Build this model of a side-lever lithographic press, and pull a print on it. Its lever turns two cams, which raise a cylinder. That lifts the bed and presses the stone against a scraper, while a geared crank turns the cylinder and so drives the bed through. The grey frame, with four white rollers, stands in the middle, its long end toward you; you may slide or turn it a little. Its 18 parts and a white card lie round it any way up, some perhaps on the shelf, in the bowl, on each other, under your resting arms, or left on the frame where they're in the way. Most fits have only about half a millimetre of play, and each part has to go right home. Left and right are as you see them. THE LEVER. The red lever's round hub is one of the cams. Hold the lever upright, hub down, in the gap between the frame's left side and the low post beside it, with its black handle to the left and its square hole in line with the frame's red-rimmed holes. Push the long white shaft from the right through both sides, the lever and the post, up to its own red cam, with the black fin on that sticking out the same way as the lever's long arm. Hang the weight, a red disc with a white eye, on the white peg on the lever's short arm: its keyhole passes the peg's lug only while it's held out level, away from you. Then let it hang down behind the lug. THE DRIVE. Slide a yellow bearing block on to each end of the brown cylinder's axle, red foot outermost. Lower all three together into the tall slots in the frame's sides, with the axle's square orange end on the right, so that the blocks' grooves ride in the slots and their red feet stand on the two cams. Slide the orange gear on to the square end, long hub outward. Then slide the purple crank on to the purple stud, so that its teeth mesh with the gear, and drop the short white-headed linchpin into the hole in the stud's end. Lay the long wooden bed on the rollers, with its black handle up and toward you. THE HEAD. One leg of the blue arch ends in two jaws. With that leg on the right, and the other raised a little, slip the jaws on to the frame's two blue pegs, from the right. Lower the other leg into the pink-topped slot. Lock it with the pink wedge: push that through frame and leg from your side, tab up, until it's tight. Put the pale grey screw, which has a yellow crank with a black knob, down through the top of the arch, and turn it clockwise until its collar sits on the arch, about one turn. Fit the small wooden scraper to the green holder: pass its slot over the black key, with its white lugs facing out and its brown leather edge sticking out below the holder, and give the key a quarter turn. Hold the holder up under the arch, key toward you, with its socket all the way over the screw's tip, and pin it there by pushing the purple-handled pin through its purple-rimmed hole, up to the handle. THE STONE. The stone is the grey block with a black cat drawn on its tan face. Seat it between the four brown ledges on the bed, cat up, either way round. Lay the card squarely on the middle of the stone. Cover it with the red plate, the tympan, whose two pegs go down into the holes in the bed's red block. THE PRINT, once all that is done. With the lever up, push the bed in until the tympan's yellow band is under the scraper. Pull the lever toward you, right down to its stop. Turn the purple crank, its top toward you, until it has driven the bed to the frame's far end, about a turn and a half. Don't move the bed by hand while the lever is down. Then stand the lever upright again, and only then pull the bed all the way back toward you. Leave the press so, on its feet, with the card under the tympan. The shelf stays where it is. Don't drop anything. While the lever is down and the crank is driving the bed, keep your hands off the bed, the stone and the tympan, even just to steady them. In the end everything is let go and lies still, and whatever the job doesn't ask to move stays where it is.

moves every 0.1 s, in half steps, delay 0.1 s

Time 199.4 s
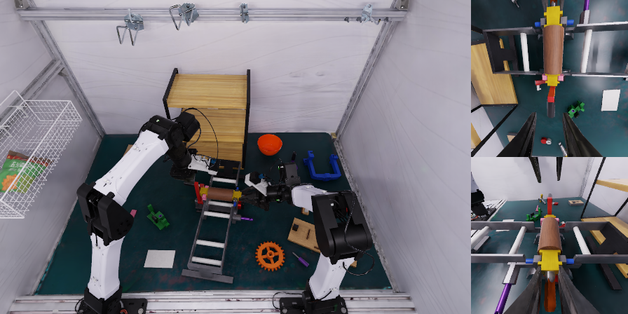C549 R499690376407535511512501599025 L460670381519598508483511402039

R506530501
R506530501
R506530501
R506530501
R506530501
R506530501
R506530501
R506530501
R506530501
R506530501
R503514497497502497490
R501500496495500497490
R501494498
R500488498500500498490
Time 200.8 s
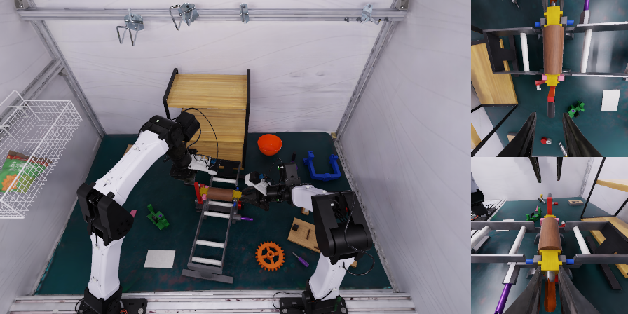C549 R499690375407536511513503599025 L460670381519598508483511402039

R500490498
R500492500
R500496500
hold
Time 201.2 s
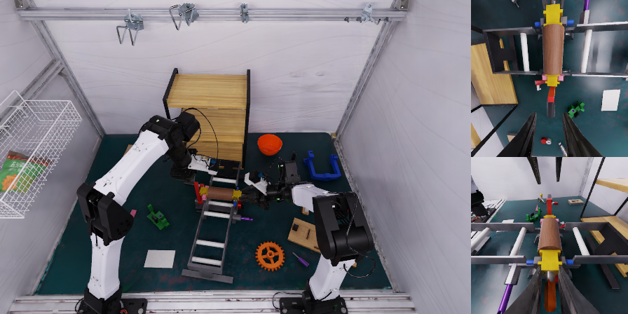C549 R499689375408537511513502599025 L460670381519598508483511402039

hold
R502504500502500501490
R502508500504500501490
R502516500
R504522499
R504530499
R503538497502500500490
R504538499
R504536499
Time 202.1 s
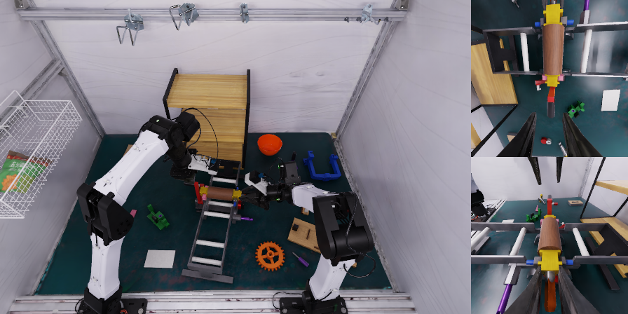C549 R499689375407536511513501599025 L460670381519598508483511402039

R504538499
R504536499
R504536499
R504536499
R504538499
R504538499
R504538499
R504538499
R504536499
R503536497
R504538499
R504518499
R504498499
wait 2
R504502499
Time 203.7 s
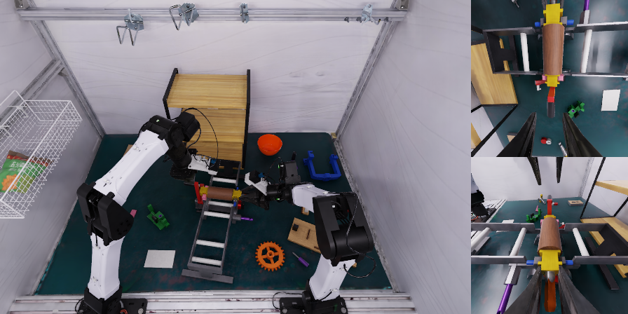C549 R499689375407536511513501599025 L460670381519598508483511402039

R504504499
R504504499
R504504499
R504506499
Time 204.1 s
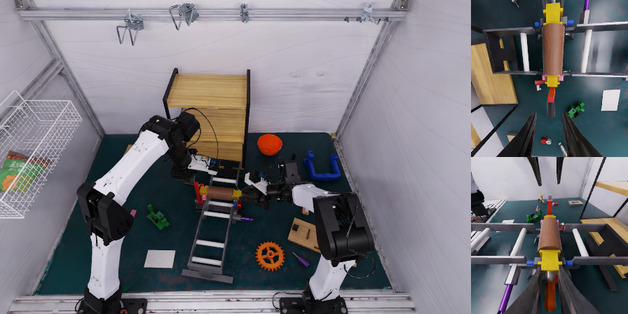C549 R499688375407536511512501599025 L460670381519598508483511402039

R504506499
R504506499
R502506500
R504506499
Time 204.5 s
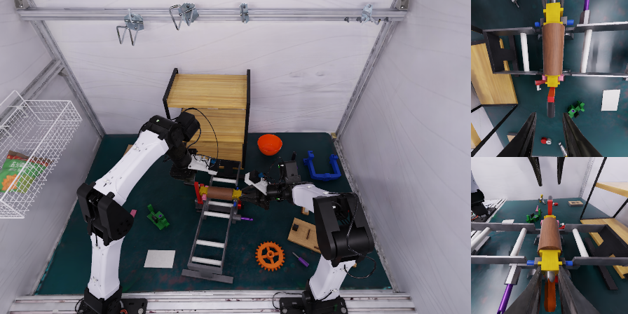C549 R499688375407536511512500599025 L460670381519598508483511402039

R502506500
R502506500
R503506495
R504506493500500498490
R504508493
R504512493
R504518493
R505520495
R504524493
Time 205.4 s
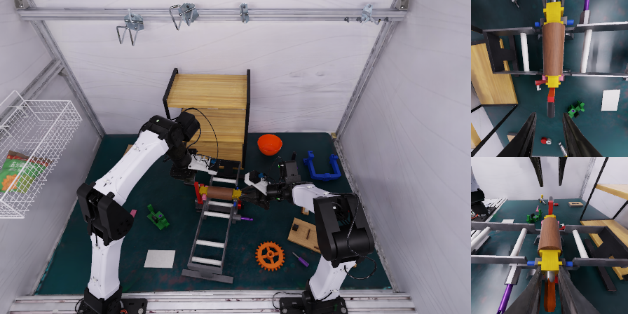C549 R499688375407536511511498599025 L460670381519598508483511402039

R504526493
R504530493
R504532493
R504536493
R504538493494502499490
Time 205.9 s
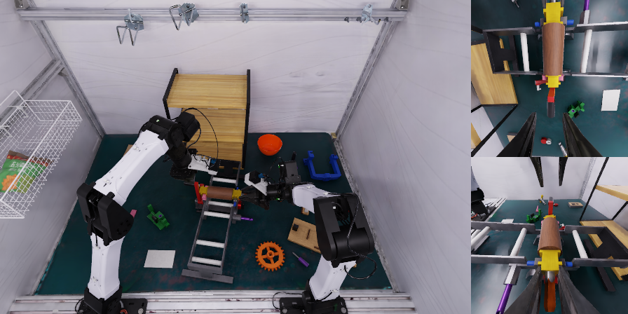C549 R499688375407536512511497599025 L460670381519598508483511402039

R504538493494502499490
R504538493493502497490
R504538493491502498490
R504538493489502496490
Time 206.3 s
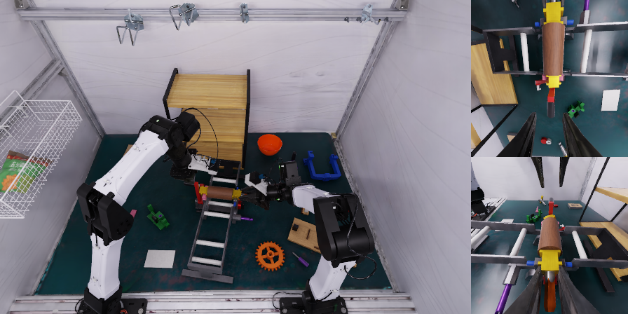C549 R499688375407535512511496599025 L460670381519598508483511402039

R504538493489502496490
R504538493489502496490
R504536493489502496490
R503532493489502496490
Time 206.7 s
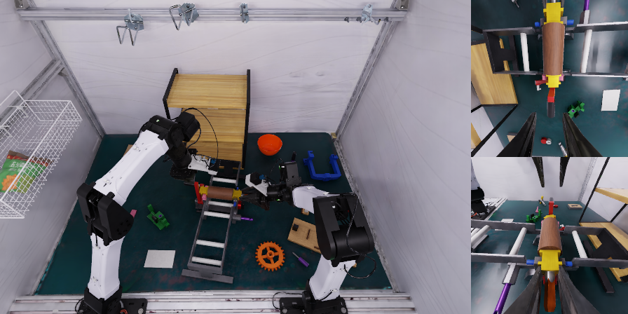C549 R499690375407534512511496599025 L460670381519598508483511402039

R503516493491502496490
R503516493491502496490
R503516493491502496490
R503516493491502496490
R503516493491502496490
R503514493493502496490
R503514495493502496490
R503512495493502497490
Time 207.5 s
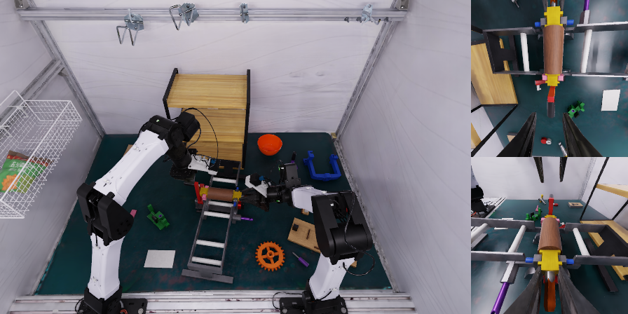C549 R499691375407535512511496599025 L460670381519598508483511402039

R503510495493502497490
R503510495
R503506495
R501496496
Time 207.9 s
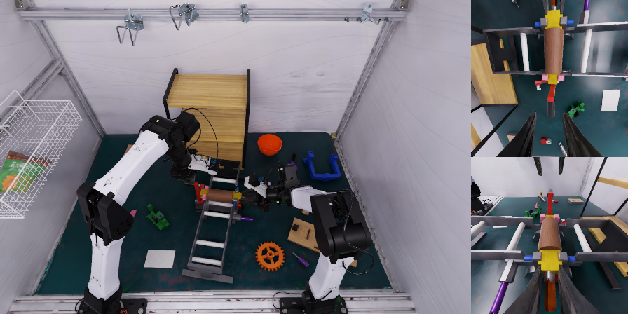C549 R499693375408537512513499599025 L460670381519598508483511402039

R501492496
R503492495
R501492496
R501492496
R501492496
R501492496
R501492496
R503500495500500500490
R503510495
R503514495
R503516495
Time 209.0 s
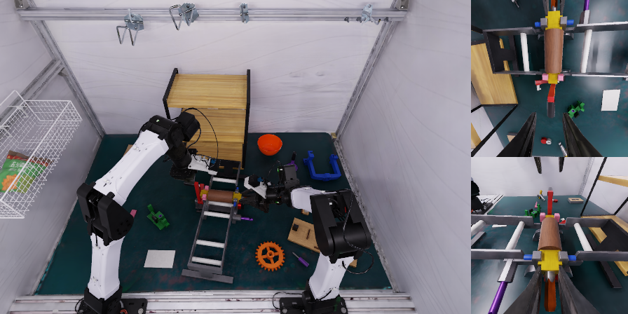C549 R499694375408537513513498599025 L460670381519598508483511402039

R503520495
R503522495
R503526493
R503530495
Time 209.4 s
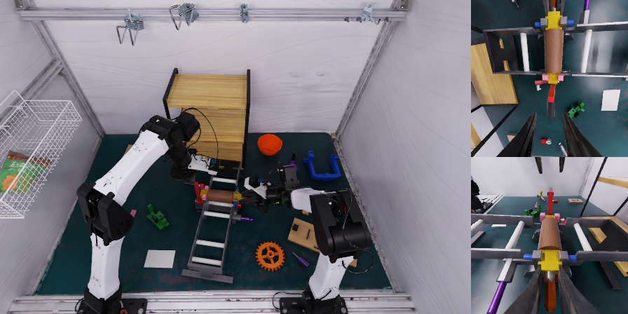C549 R499694375408536513513497599025 L460670381519598508483511402039

R503532495
R503536495495500495490
R503538493497502495490
R503542495496502493490
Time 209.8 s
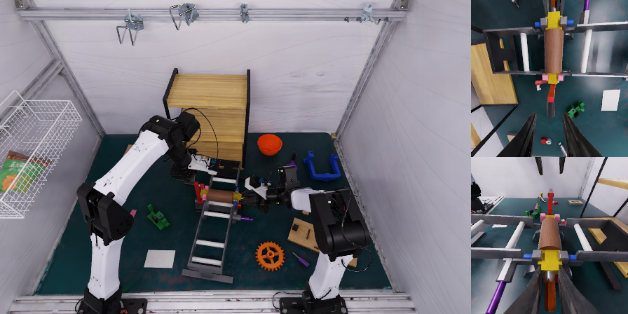C549 R499694375407534512512497599025 L460670381519598508483511402039

R503540495496502493490
R503540495494502491490
R503540493494502491490
R503540493496502491490
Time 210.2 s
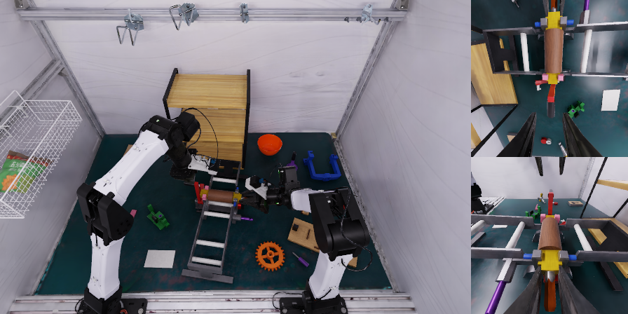C549 R499694375407534512512498599025 L460670381519598508483511402039

R503538493496502491490
R503538493494502491490
R503538493494502491490
R503538493494502491490
R503538493494502491490
R503538493494502491490
R503538493494502491490
R503538493494502491490
R503538493494502491490
R503518495492502494490
R502496500490502494490
R502502500490504494490
R502500500491502496490
R502500500
R504504499495502497490
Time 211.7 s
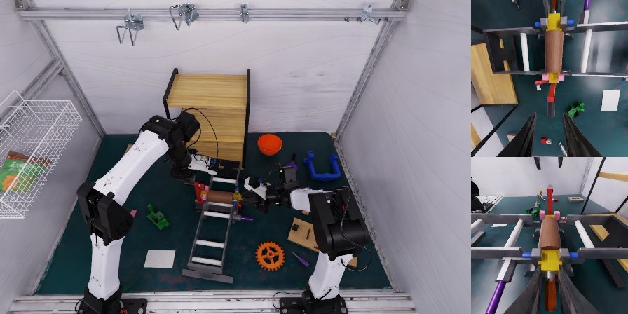C549 R499695375408537512513500599025 L460670381519598508483511402039

R504508499
R504512499494502499490
R504516499494502499490
R504518499496502499490
R504520499
R504522499
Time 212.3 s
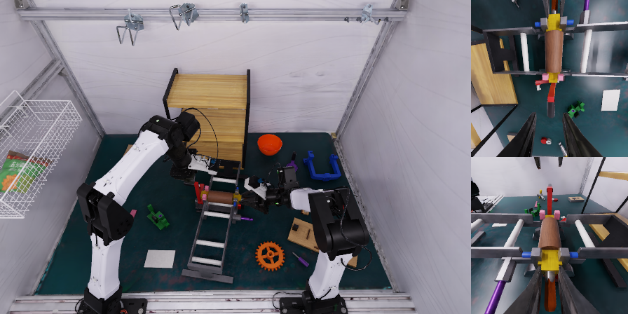C549 R499696375408537512513500599025 L460670381519598508483511402039

R503520497
R504514499
R504512499
R504510499495502497490
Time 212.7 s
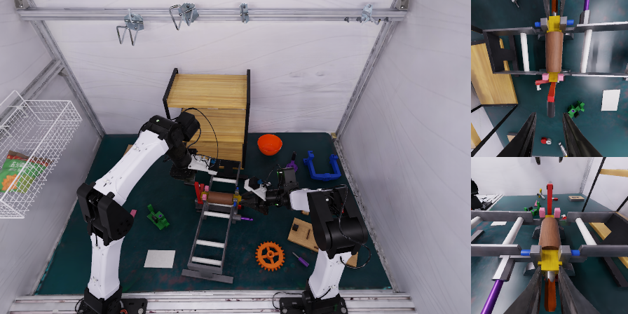C549 R499697375408537512513500599025 L460670381519598508483511402039

R503508497
R503508497
R504508499
R504508499
R503508497
R504508499
R504508499
R503508497
R503508497
R504508499
R502510500496500499490
R502510500498498500490
R502510500498498500516
R502510500496498501516
R502504500498498500514
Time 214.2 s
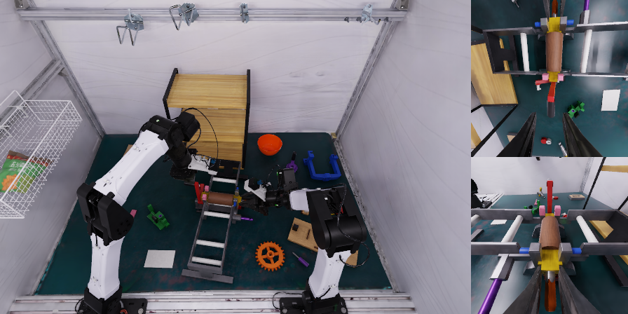C549 R500701373408539510513507599039 L460670381519598508483511402039

R499482515511498504500
R498476517514498505500
R497476515512498505500
R497476515512498505500
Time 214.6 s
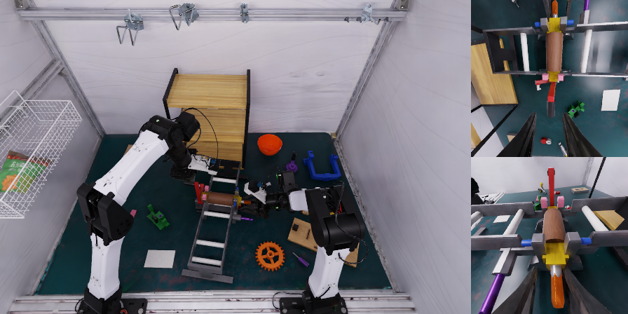C549 R500702373409539509513507599040 L460670381519598508483511402039

R497478513511498504500
R497478513511498504500
R497480513509500504500
R498484511507500503500
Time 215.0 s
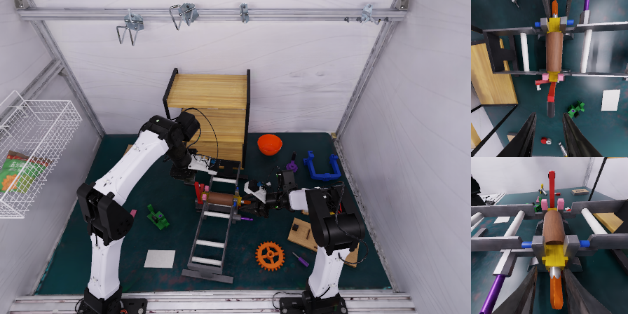C549 R499701374408538509512506599040 L460670381519598508483511402039

R498488509507500503500
R498490509506502501500
R499494506
R501496504
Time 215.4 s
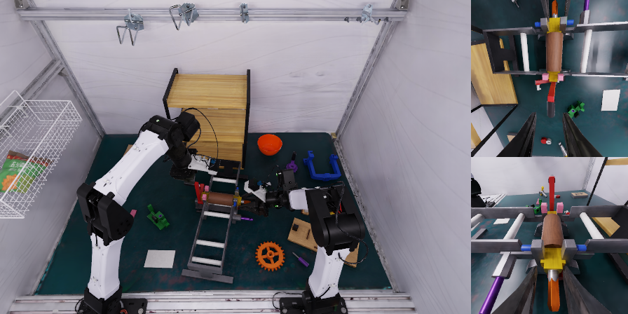C549 R499700375408537510511503599040 L460670381519598508483511402039

hold
hold
hold
R501504498
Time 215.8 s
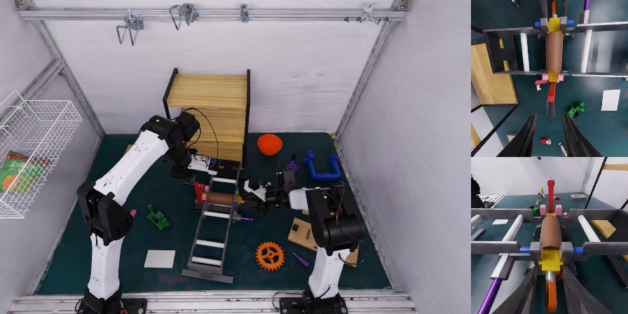C549 R499699375407536510512502599040 L460670381519598508483511402039

R501506498
R501506498
R501508498
R501506498
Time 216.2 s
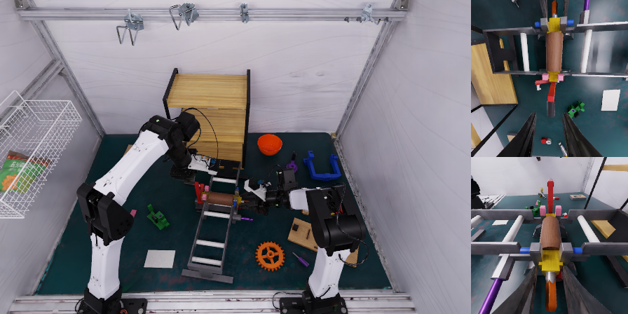C549 R499699375408537510512502599040 L460670381519598508483511402039

R502504500
hold
hold
hold
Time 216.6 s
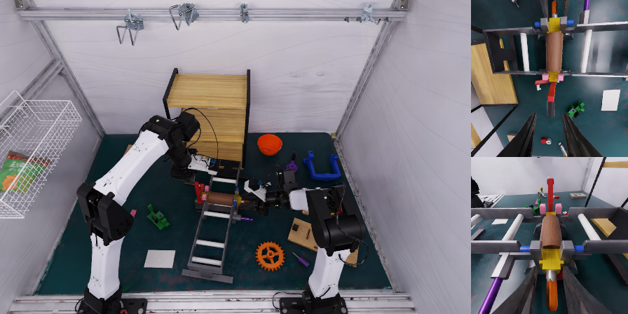C549 R499699375408537511513503599040 L460670381519598508483511402039

R516496490498496500500
R534492478496494499500
R546484477496494501500
R551474482499494502500
R543468492501494506500
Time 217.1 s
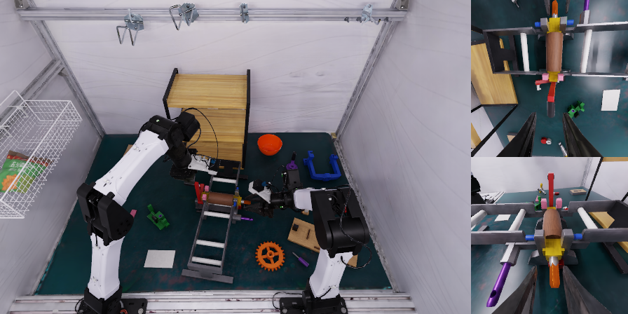C549 R506699373409540511514504599040 L460670381519598508483511402039

R537466499503496505500
R520474497504496507500
R507478494502494508500
R498482492502494508500
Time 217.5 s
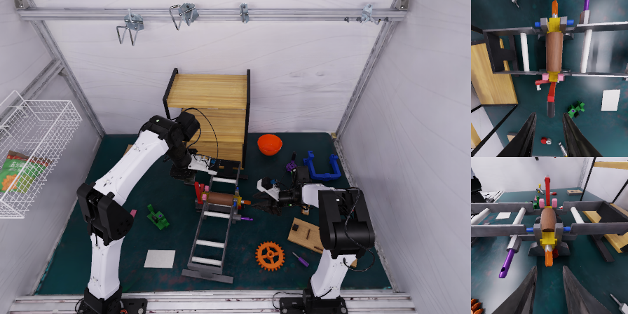C549 R511697373409540512514503599040 L460670381519598508483511402039

R497484495500494508500
R498484499502496508500
R498484499502496508500
R498486500501498506500
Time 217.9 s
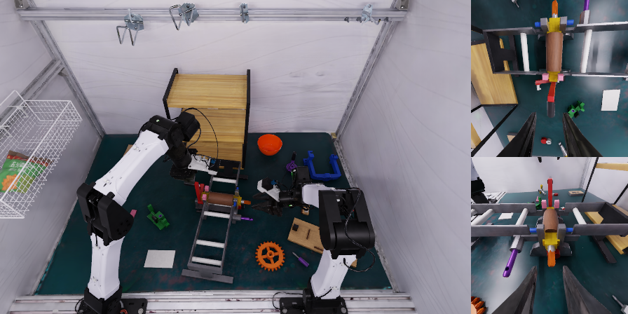C549 R511696373408539511513503599040 L460670381519598508483511402039

R498490500
R500494500
hold
hold
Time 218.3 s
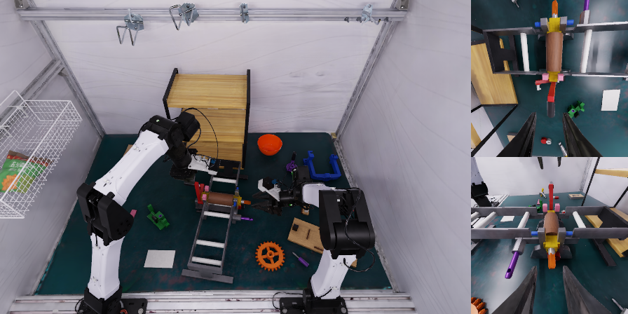C549 R510695373408537510512503599040 L460670381519598508483511402039

hold
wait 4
R512504491474512488500
R526508479451524475500
R543504471432538463500
